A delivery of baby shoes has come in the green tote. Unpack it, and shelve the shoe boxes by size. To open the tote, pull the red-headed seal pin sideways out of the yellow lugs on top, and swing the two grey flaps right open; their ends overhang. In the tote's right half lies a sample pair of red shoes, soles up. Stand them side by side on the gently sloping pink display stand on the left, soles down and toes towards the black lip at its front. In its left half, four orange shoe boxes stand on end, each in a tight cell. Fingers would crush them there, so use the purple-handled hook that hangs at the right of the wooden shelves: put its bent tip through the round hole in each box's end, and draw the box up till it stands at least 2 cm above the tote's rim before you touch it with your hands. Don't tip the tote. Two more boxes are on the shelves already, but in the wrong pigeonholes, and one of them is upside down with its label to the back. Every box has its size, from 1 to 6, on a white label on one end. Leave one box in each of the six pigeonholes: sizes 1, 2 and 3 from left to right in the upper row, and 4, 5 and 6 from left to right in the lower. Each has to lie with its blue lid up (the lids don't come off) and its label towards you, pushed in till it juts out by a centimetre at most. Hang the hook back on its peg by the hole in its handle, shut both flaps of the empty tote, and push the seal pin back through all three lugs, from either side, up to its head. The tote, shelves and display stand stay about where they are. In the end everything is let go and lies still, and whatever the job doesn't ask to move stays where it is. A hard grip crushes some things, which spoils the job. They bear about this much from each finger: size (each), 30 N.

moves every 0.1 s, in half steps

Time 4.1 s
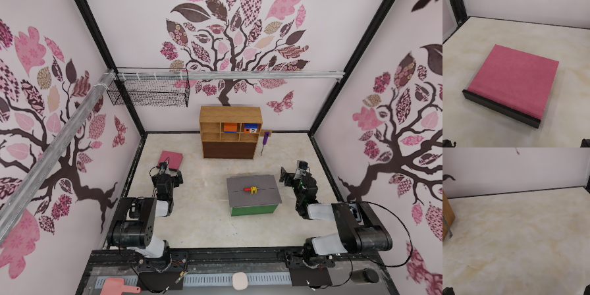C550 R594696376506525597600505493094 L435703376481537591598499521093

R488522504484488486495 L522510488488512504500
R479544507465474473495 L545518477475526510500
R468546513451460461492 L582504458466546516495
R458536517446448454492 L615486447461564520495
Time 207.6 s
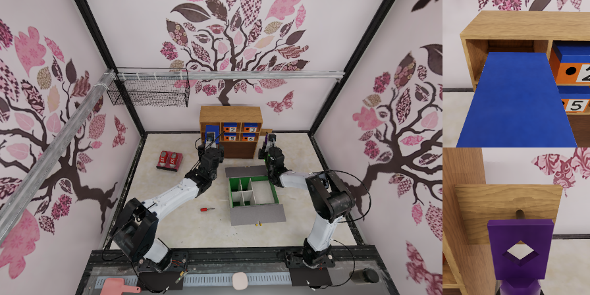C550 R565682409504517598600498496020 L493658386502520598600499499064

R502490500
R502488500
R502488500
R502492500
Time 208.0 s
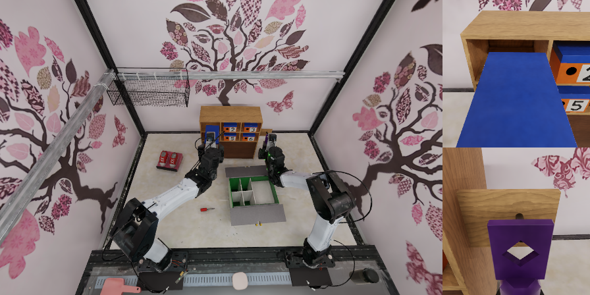C550 R565681408504517599600500496020 L493658386501520598600499499064

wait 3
R499500504
R499502506
R499502508
R498504512
R498504514
R499504518
R499504520
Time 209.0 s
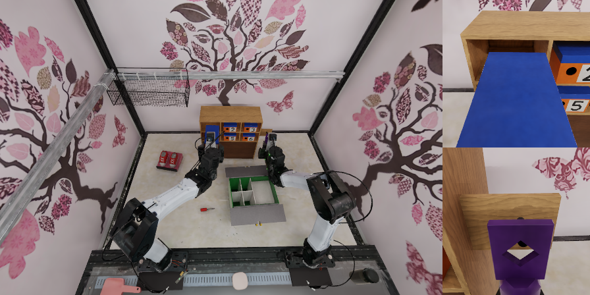C550 R564680409503516599600500497020 L493657386501520598600499499064

R500506522
R503512520
R503518518
R503520516
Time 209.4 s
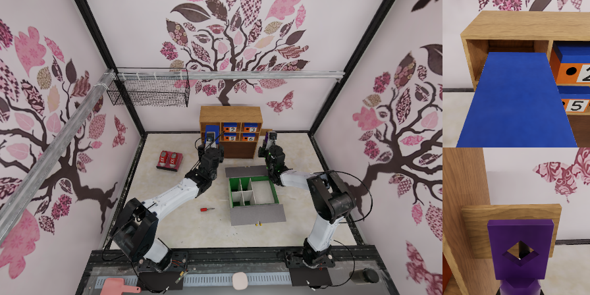C550 R564679409503515599600501497020 L493657386501520598600499499064

R502520514
R502518514
R502518514
R502514512
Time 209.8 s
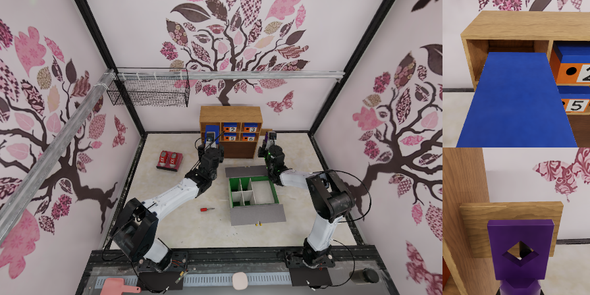C550 R564680410503515599600501497020 L493657386501520598600499499064

R502514510
R501514508
R503512504
R502510502
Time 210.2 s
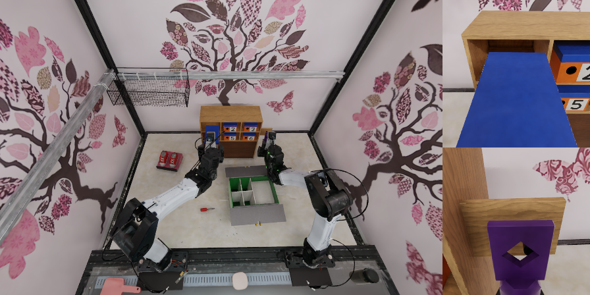C550 R564680411503515599600501496020 L493657386501520598600499499064

R502508500
R502508500
R502508500
R502506500
R502506500
R502506498
R502506498
R502504498
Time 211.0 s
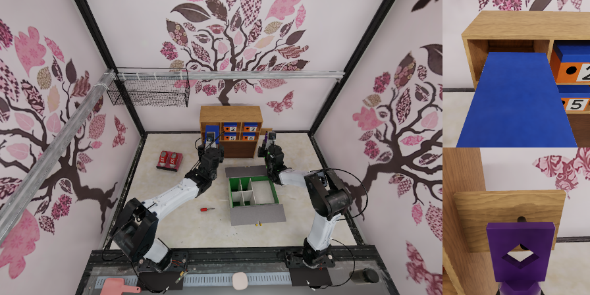C550 R564682412504517599600500496020 L493657386501520598600499499064

R500496498
R498496498
R498496498
R498496498
R498496498
R499494492498498498500
R502492486494498499500
R502492486
R502492488
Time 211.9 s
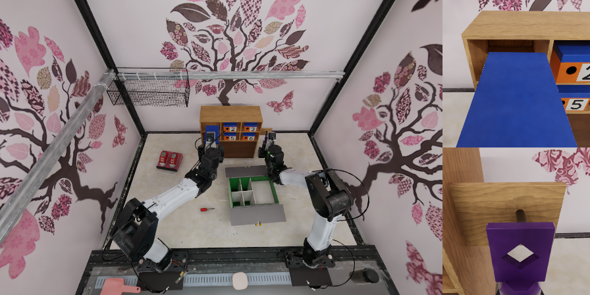C550 R565683411504519598600499496020 L493657386501520598600499499064

R501486492
R501478492
R501476494
R499476494505500503500
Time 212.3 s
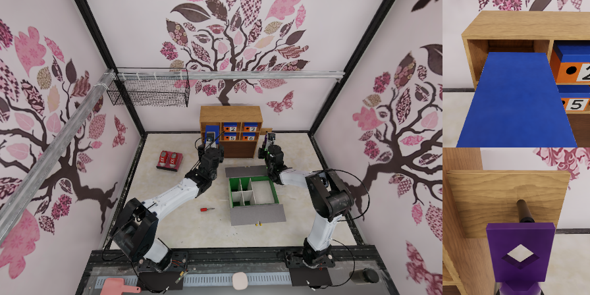C550 R565684410504522597600498497020 L493657386501520598600499499064

R499474494507500503500
R501474496509500503500
R499480496507500503500
R500488498
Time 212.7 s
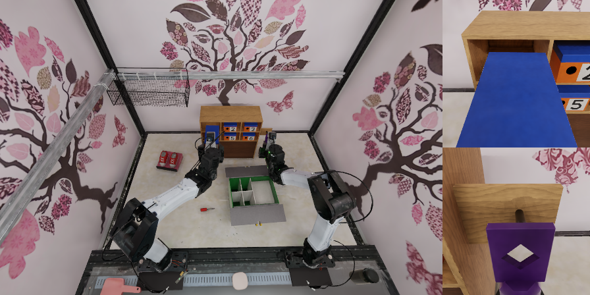C550 R565682410503521598600499497020 L493657386501520598600499499064

R498492500
R498494502
R498494502
R498496500
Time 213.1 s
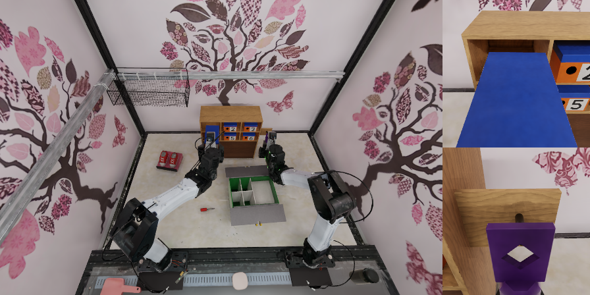C550 R565681410503520598600499497020 L493657386501520598600499499064

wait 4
R500502502
R501504504
R501502506
R501502506
R501502506
R501502506
R501502506
R501502506
R501502506
R501502506
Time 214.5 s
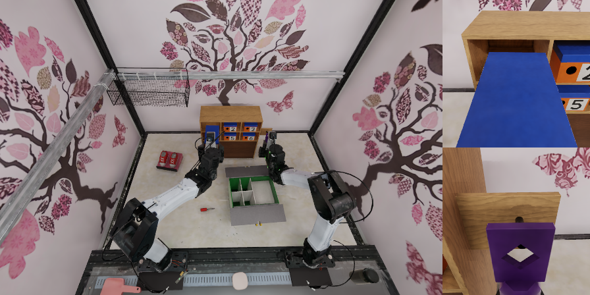C550 R565681410503519598600500497020 L493657386501520598600499499064

R501502506
R501504504
R500508502
R500512500
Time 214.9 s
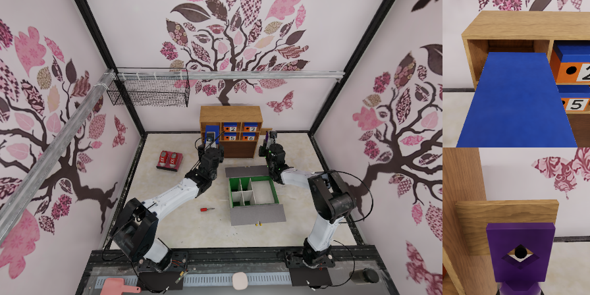C550 R565680411503518598600500497020 L493657386501520598600499499064

R500510500
R500506500
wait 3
R500502502
R500504502
R501502504
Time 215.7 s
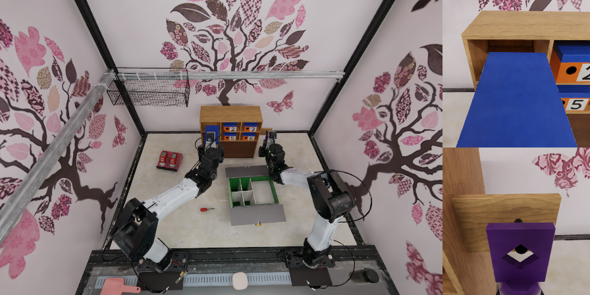C550 R565681411503519598600500497020 L493657386501520598600499499064

R499502504
R499500506
R499502506
R501502504
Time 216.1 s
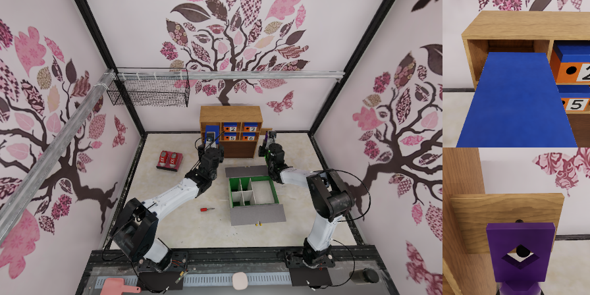C550 R565681412503520598600500497020 L493657386501520598600499499064

R501502504
hold
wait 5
L491500508
L482500515500498500500
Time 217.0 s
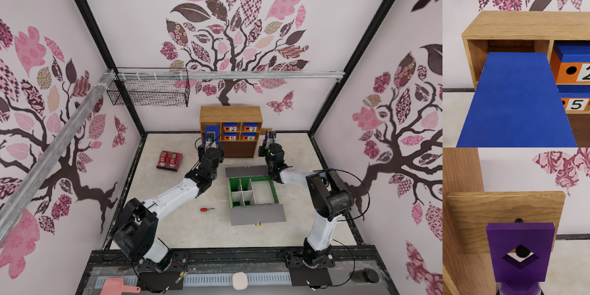C550 R565682412503520598600500497020 L492657386501520598600499499064

L473500523500494500500
L470500527500494500500
L483502519
L494504511
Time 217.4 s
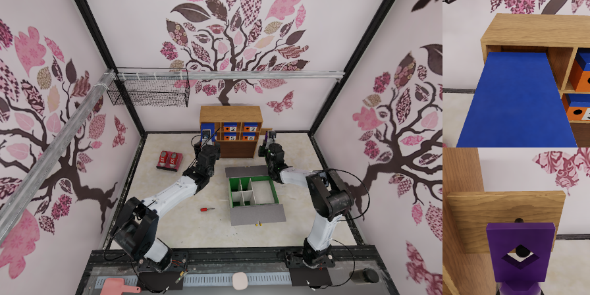C550 R565682412503520598600500497020 L488657389497520598600498503064

L508504525498504502500
L515504542496508503500
R499500508 L518506574496508503500
R498502514502498500500 L515510593494508503500
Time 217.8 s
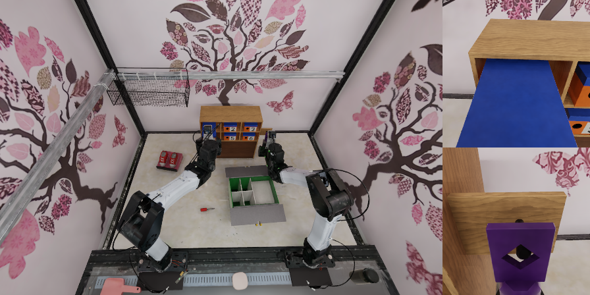C550 R565682412503520598600500497020 L490656395498520598600498502064

R500502522 L513512595495508505500
R500504524 L512514587495508505500
R499504520 L509514567497506505500
R501506516 L505512558496506503500
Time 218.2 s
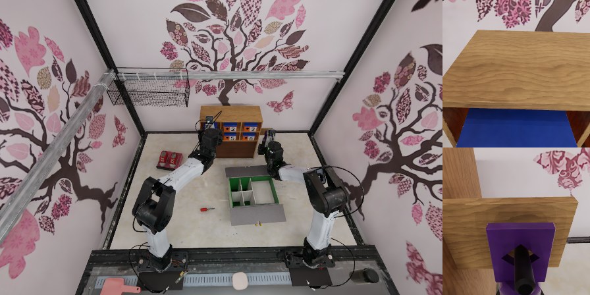C550 R565683416503520598600500497020 L491656410499520598600498502064

R501506508 L501516542496504503500
L497518533
L497518519
L500516510
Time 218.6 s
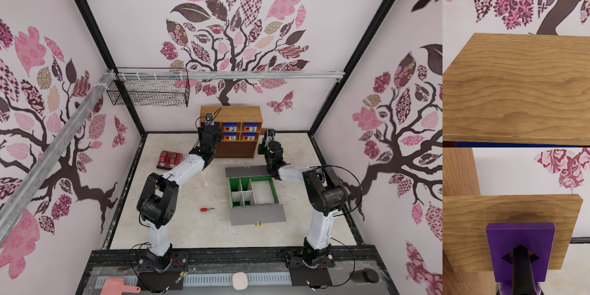C550 R565684417503520598600500497020 L490657415498520598600498502064

L501512506
L501510506
L501510506
L501510506
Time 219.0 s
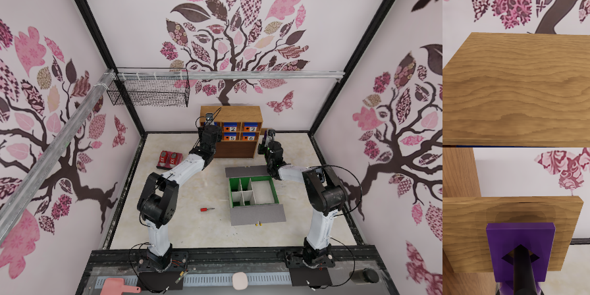C550 R565683417502519598600500498020 L491658416499521598600498501064

L500510502
L500506500
hold
hold
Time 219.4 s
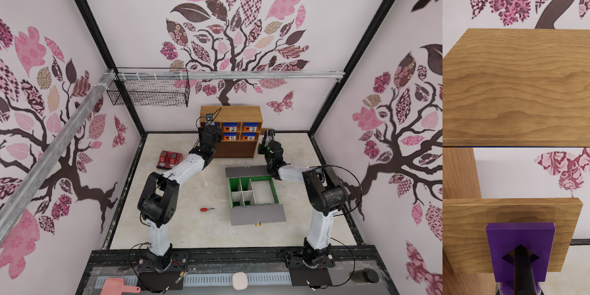C550 R565683417502519598600500498020 L491659416500522598600499500064

hold
R500502498500502500525 L498500500500498500514
R500502498500502500524 L498500500500498500508
R500502498498502500515
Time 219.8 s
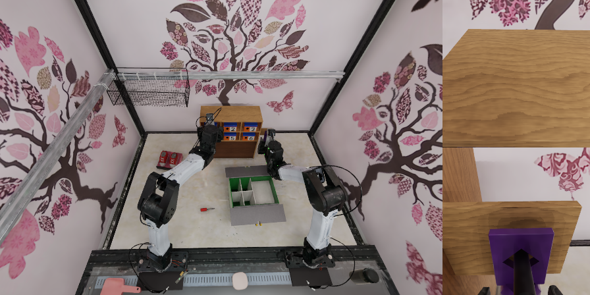C550 R565683417502518598600500498043 L491659416500522598600499500073

R498506498
R498506498
R498506498
R500506498
R499502484 L501500484
R497498468 L501498469502496498500
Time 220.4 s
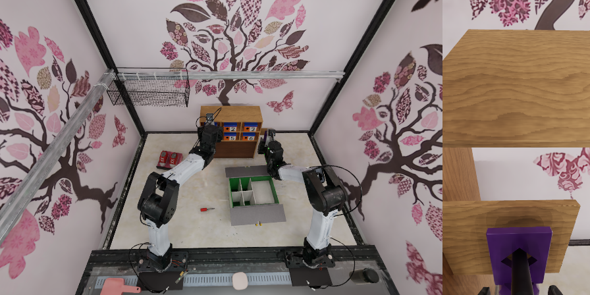C550 R565683417503518598600500497043 L491659416500521598600499500072

R491496445498494498500 L501500443500498500500
R482488426496488499500 L498498421498498500500
R489456409500470500500 L508488397494510501500
R496432401503454504500 L512482387488520502500
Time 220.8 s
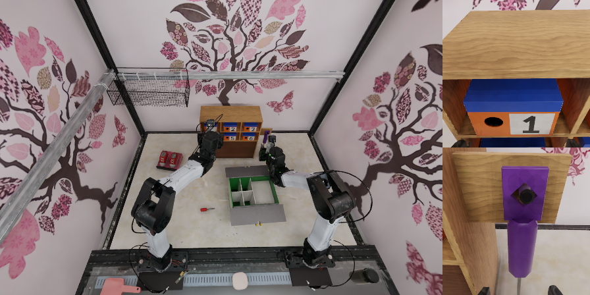C550 R565685406497523597600498504043 L491660406501524597600501499072

R508422385503440504500 L512512395473538506495
R517422380503432504500 L513546405458554513495
R516430372502428502500 L521578414443570511492
R507440365502424502500 L515602417435578510492
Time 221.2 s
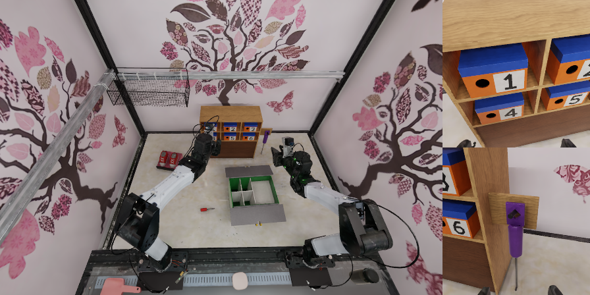C550 R573670390472518594596501528043 L492661394522538590597501476063

R503452370504428499500 L517604414431582501492
R504460376504432499500 L524590407432584491492
R503476406504450499500 L530568406437582476492
R501486433502466500500 L534558409439580463492
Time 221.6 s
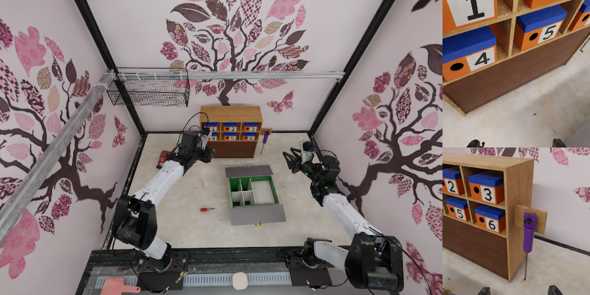C550 R579660376452512587588499548043 L491672386550559563584486447051

R489502455498476500500 L533568414440576453492
R487510470496482499500 L531570414439572445492
R488510478498488498500 L527560419445564436492
R491508481498492498500 L525544427452556427492
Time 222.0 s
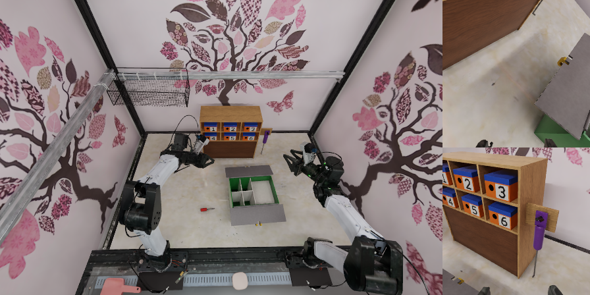C550 R578660373446513583584499554043 L492684379577557529559452435039

R493504483 L528538437460542429504
R494504485 L533546440464532437507
R496502486 L555546449473520458511
R499504492 L573538464482510477507
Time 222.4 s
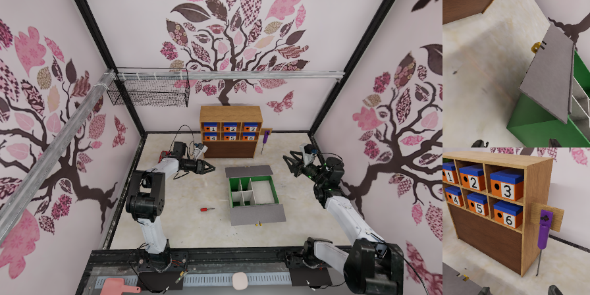C550 R578660371444513582583499556043 L495694374591539512538430440048

R499504496 L573516472490508485500
L569504473494512489500
L537504480493506493500
L514510484491504495500
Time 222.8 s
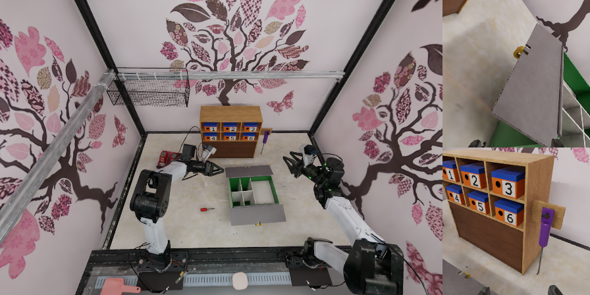C550 R578661371444514582583499556043 L505693372593535508532430437050

L503514483489502498500
L503518481488502498500
L503518481488502498500
L503518479488502498500
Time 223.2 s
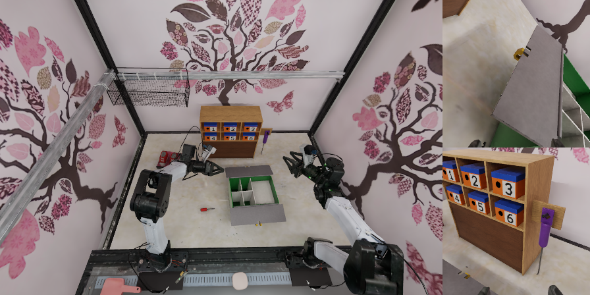C550 R578660371444514582583499556043 L505693372593535509533429438050

L503516481489504498500
L502510486494504499500
L503502491
L501498494
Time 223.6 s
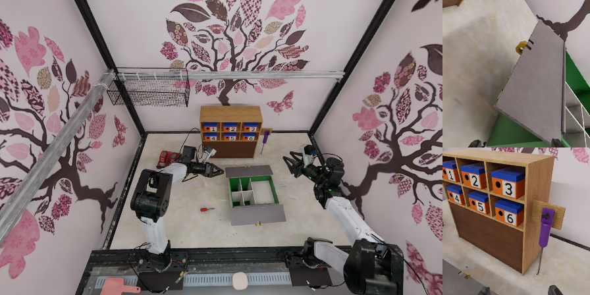C550 R578660371444514582583499556043 L505695371593535507532427440050

L501498494
L499498496
hold
hold
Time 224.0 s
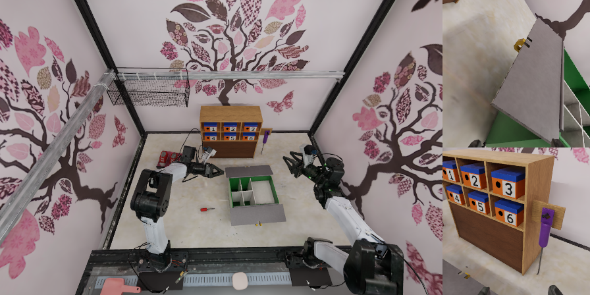C550 R578660371444514582583499556043 L505695370594535506532426441050

hold
hold
hold
L511496506500498500500
L520496511
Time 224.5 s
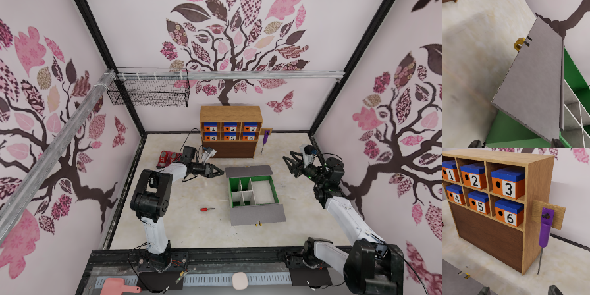C550 R578660371444514582583499556043 L506695370594535506531426441050

L532496513
L541496516
L537498516504496501500
L531500517509496503500
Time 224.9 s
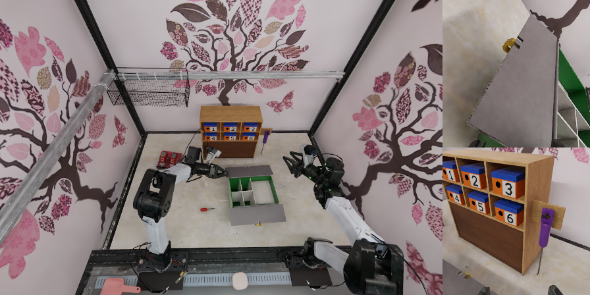C550 R578660371444514582583499556043 L511695368594534503529425441050

L516492524523500502495
L504486528535506504495
L499470531556512505492
L499454531572518507492
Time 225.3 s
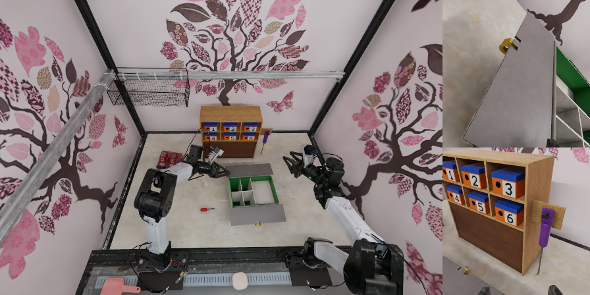C550 R578660371444514582583499556043 L513693369594535503526434429042

L503442516584524507492
L504430501592526506492
L504424485598526505492
L504416473604528504492
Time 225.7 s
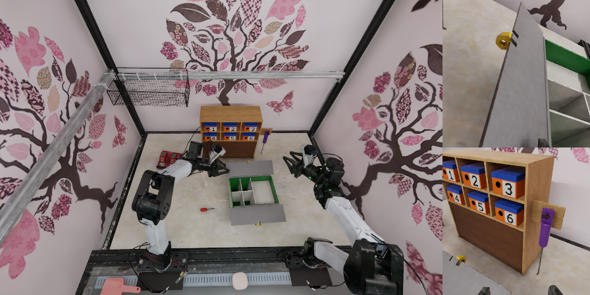C550 R578660371444514582583499556043 L513686370594535504516467407030

L504428459604528504492
L506452446600528506492
L503478443596526507492
L503492445598524507492
